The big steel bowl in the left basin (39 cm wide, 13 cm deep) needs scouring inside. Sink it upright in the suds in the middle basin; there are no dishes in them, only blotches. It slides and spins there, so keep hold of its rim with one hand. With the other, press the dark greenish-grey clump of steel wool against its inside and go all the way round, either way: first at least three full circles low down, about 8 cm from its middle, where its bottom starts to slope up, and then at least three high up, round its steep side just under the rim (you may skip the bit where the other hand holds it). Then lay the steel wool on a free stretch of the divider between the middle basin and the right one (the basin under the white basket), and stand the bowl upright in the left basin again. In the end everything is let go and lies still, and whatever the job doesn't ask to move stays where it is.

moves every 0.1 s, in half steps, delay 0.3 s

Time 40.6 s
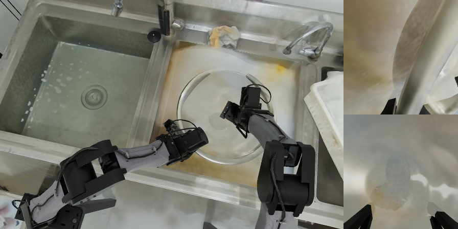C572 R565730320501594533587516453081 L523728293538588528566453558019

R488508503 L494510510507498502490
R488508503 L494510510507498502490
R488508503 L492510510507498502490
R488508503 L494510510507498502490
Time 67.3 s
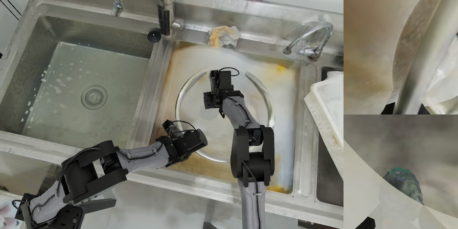C572 R546743344494593537599501514049 L523730294537587533564450558019

R424498404473484538490
R433498391468484537490
R454496386461486533490
R477498378455486526490
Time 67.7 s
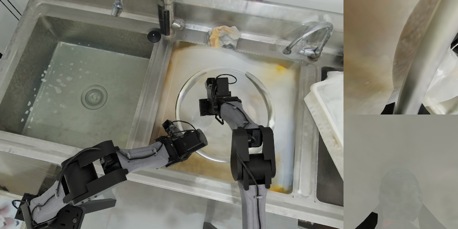C572 R538746334481593530598516513049 L523730294537587533564450558019

R492498372450488521490
R511496357441484513490
R524492351437482506490
R532488360440480501490
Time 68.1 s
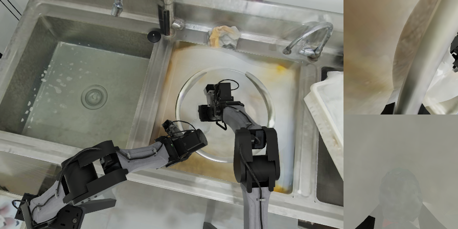C572 R536746326469592523595528513049 L523730294537587533564450558019

R551480367444480490490
R562474379447478480490
R580470401457480470490 L501500496
R598468417463480460490
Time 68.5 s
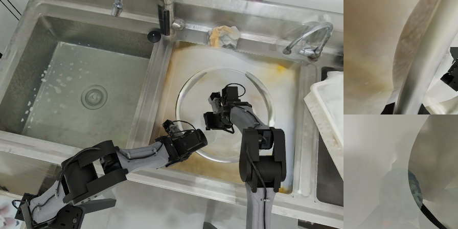C572 R540747314466594505594533509049 L523730294537587533565450558019

R613468434472482454490
R621464450481482449490
R620464475493482448490 L498500500500494500490
R620464492501484448490 L498500500500494500490
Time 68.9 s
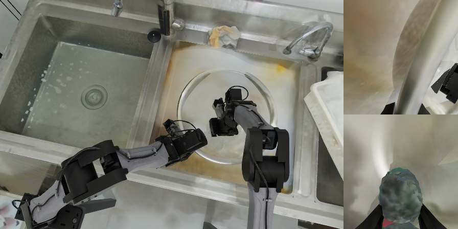C572 R546747306474596492596527511049 L523730294538587532567450555019

R610472517509486454490 L498500500500494500490
R606478543518488458490 L498502500500494500490
R605482556523490461490 L498500500500494500490
R596484575528492466490 L498500500500494500490
